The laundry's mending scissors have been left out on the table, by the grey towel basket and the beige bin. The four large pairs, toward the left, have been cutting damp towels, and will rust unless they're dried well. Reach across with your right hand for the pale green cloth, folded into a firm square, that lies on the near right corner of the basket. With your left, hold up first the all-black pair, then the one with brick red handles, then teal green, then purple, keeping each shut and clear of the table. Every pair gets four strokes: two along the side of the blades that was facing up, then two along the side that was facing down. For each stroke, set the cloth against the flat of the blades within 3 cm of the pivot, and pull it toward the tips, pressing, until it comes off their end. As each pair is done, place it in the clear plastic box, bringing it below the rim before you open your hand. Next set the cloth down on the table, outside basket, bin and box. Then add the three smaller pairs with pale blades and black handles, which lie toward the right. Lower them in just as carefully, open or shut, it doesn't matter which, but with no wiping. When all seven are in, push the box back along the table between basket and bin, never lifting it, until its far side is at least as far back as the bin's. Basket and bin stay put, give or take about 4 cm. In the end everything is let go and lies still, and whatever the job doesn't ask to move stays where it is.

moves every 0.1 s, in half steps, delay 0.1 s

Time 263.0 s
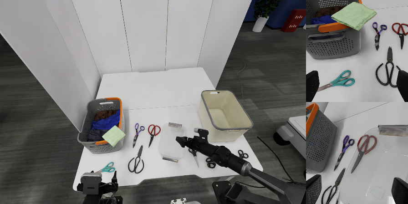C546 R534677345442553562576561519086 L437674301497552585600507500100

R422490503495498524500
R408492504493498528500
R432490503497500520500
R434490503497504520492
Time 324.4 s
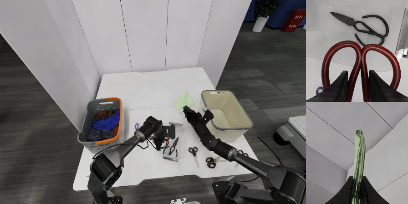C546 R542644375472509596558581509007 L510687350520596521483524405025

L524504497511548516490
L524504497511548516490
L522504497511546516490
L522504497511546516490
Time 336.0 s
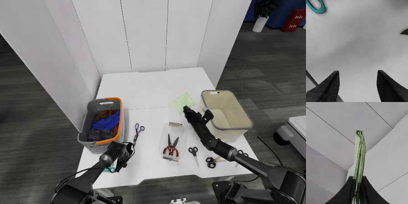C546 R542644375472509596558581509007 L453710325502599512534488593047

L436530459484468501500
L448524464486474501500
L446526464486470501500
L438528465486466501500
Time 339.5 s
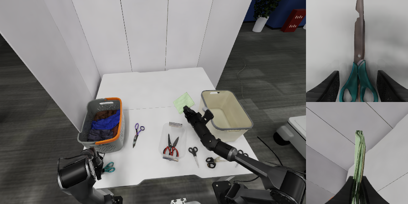C546 R542644375472509596558581509007 L414731319500600498465502594047

L498532498
L498524502
L498518502
L500510502502502500492
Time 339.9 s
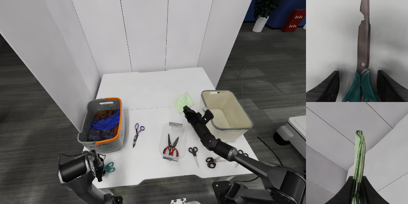C546 R542644375472509596558581509007 L413735319500600498465502594047

L500508500502502498492
L502510498500502498485
L502510498500500498488
L502508500500500500465
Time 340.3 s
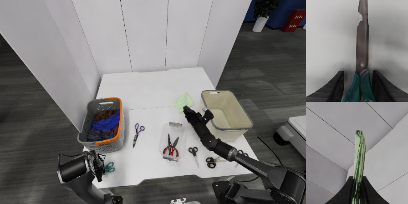C546 R542644375472509596558581509007 L413735319501600498465502594031

L500508502500500500470
L500500500
L500500500
L500500500
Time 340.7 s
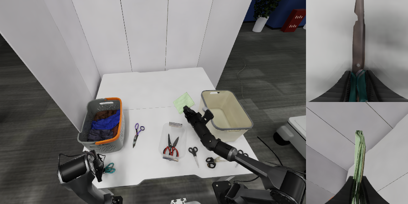C546 R542644375472509596558581509007 L413735319501600498465502594018

L500498500500500500514
hold
L500498500500500500496
L500498500500500500488
L500498500500500500494
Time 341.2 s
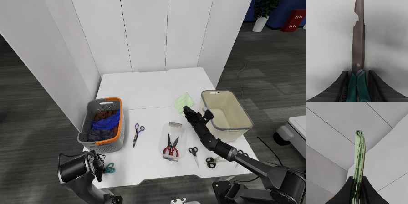C546 R542644375472509596558581509007 L413735319501600499465502594019

hold
hold
L500498500500500500481
L500496502500500500481
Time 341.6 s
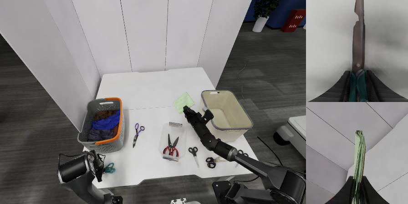C546 R542644375472509596558581509007 L413735319501600499465502594018

L500496502500500500482
L500496500500500500482
L502472502502502500483
L504448502
L522438495502518498490
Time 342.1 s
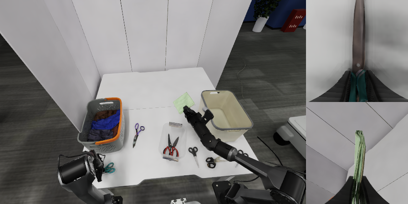C546 R542644375472509596558581509007 L413732319500600499465501594018

L540438488502532498490
L555452484502544496490
L563466479502548494490
L563478479502550494490
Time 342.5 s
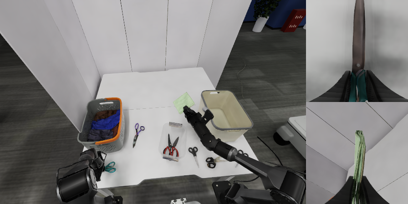C546 R542644375472509596558581509007 L420723317501600502484498599018

L561482481504550494490
L557482485506548494490
L555482488506548492490
L556484490506548492490
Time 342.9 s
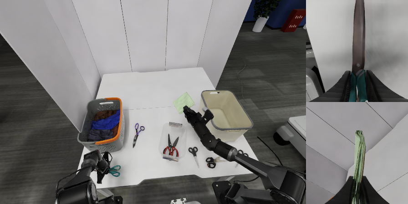C546 R542644375472509596558581509007 L428719315505600504511495599018

L554484492506550494490
L552486494506548494490
L550486496506548494490
L550484498508548494490
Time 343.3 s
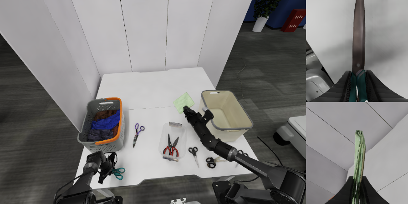C546 R542644375472509596558581509007 L436717314509599506536491593018

L550484500508548494490
L548482502508548494490
L546482506510548494490
L547478512512548493490
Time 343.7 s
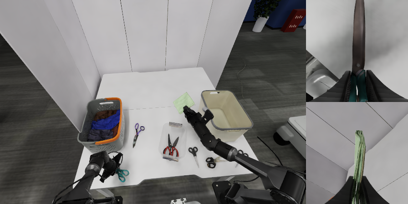C546 R542644375472509596558581509007 L443714314513599507559486580018

L547476516514548495490
L545474520514548495490
L545472522516548495490
L545470524516548495490
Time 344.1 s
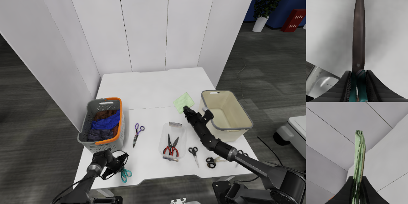C546 R542644375472509596558581509007 L450711317518598510577480560018

L545470524518548495490
L545468526518548495490
L545468528518546495490
R472500499504486502494 L545464532520546497490
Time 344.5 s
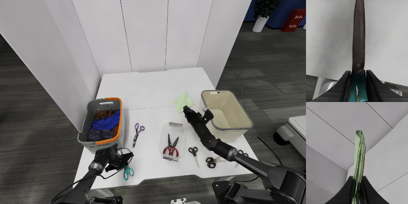C546 R542644375472509596558581509007 L456707321522596514589474536018

R442500497510472502494 L545466532520546497490
R422502493510460502494 L546466534520546499490
R416504492508456500494 L546466534520546499490
R417504488504456498494 L546464538522544499490
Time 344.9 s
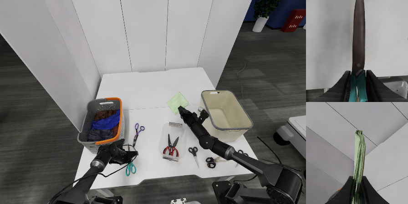C546 R531644374454504589554581524007 L463701326527595518595471510018

R419502488504456498494 L544462540524544501490
R421494487502456496494 L544460542526542501490
R423488487502456496494 L544458546526542501490
R425490483500458492494 L542456550528540503490
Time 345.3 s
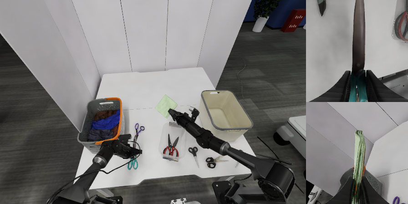C546 R517646371433506574548579538007 L469695332530592523595473484018

R425494479497458488494 L540454554530540503490
R431510469495466488494 L536454550530536503490
R440522461496474490494 L532458549528530503490
R448526460498482492494 L530462543526526503490
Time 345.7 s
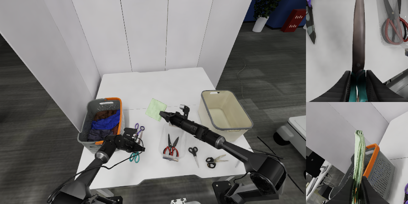C546 R505648367420513558545576546007 L473689339534589530590479461018

R465512472498488496494 L521474531518516501490
R477512475 L517478527516514501490
R483516477 L515480525514512501490
R487520477 L515478527514512501490
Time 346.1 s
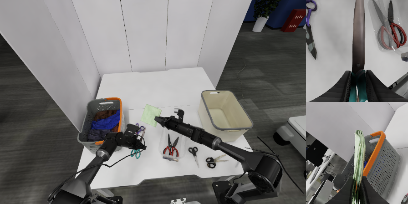C546 R500651361417515553544576548007 L476685342535587533586483452018

R489518480 L515480525514510501490
R491514484 L513482523512510501490
R493508486 L511484522512508501490
R493506488 L511486520510508502490
